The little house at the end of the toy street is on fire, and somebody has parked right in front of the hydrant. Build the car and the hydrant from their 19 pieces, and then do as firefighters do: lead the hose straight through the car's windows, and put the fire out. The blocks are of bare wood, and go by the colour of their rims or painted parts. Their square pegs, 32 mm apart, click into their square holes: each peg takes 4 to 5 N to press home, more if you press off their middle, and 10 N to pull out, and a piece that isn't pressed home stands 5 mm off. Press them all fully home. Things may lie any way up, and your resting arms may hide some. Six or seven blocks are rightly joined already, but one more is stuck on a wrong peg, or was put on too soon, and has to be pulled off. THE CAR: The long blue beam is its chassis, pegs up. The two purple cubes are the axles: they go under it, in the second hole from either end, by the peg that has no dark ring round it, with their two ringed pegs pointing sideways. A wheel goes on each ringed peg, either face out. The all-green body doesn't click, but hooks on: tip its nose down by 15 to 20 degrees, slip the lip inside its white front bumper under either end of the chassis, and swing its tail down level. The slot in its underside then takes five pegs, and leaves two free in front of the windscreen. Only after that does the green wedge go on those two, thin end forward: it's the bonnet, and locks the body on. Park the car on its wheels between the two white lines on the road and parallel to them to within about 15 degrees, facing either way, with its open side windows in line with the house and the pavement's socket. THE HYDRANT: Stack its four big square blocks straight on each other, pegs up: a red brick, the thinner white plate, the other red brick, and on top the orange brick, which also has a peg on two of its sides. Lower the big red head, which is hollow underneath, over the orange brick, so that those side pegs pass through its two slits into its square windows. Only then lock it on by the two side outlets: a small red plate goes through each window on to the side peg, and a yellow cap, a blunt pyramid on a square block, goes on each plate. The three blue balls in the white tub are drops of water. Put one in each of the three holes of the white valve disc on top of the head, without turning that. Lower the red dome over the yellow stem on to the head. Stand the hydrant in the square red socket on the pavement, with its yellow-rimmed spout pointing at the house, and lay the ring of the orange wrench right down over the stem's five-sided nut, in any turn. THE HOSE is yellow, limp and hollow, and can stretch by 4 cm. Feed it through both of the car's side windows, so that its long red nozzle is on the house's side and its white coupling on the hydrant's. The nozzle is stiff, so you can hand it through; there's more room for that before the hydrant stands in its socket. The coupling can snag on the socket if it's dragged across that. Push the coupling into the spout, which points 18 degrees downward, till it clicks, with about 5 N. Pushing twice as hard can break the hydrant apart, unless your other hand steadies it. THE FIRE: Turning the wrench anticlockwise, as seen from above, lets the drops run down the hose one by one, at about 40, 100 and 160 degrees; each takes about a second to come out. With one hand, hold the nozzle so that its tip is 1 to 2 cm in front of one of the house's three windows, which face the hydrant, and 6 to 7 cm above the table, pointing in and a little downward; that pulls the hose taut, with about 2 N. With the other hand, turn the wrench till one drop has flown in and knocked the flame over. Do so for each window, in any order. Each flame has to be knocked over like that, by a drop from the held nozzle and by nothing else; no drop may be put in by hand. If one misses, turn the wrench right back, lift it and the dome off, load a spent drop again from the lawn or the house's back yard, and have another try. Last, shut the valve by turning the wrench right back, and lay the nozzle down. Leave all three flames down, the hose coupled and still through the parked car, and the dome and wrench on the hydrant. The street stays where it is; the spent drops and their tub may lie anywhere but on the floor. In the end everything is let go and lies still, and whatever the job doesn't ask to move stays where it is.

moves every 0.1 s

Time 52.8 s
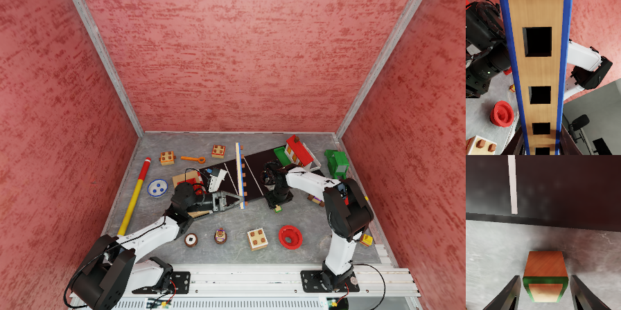C551 R551720357501600500590499544051 L510660334599497510502412453031

R500475500500500503500 L519488502503506495490
R499463499501500510500 L528482504504509493490
R497455497502499517500 L533476504505511491490
R496453493502499522500 L530474503506510490490
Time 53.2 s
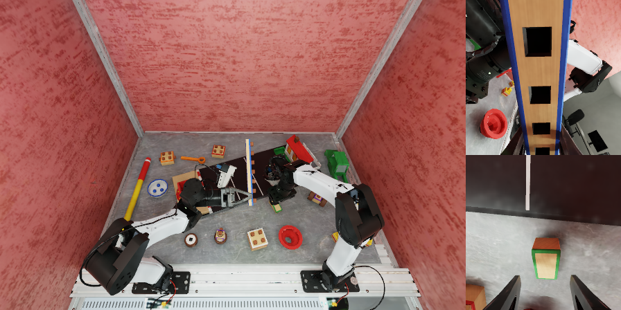C551 R550709358491599505590506544051 L519657336600491502493414450031

R494454489501498525500 L527475501506510491490
R492472488498497518500 L517482499504507493490
R491475486497496519514 L515485499503506494490
R490473485497496521514 L515488499502506495490
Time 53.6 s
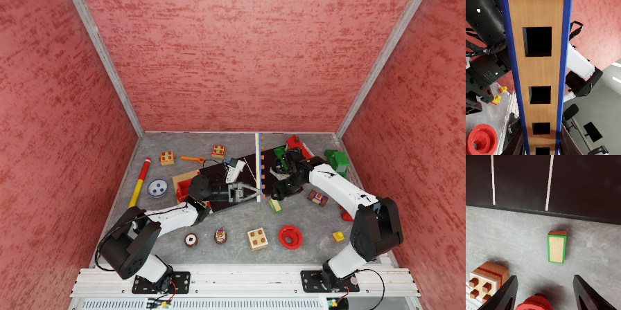C551 R549696356471595508587522545061 L525651336599484494483417446031

R493478487497497517508 L513492500501506497490
R492470488499497520500 L508496500500504498490
R490467486499496522500 L503500500
R491476489498497518500 L503502500
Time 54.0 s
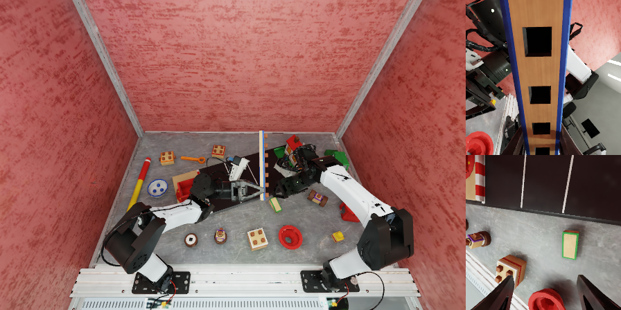C551 R548687354455589510581536546065 L527649336598481492480419445031

R490470489500497520500 L503503500
R488465488500496523500 L503504500
R490472490499497519500 L503504501
R491467490500497521500 L503504501
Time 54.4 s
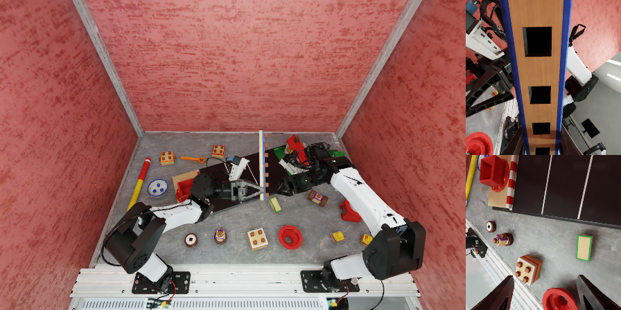C551 R547678352440579512573549547065 L527648336598481491479419445031

R488462490501496524500 L503504500
R490469493500496520500 L503504501
R490463492501496522500 L503504501
R489458491502496524500 L503504501
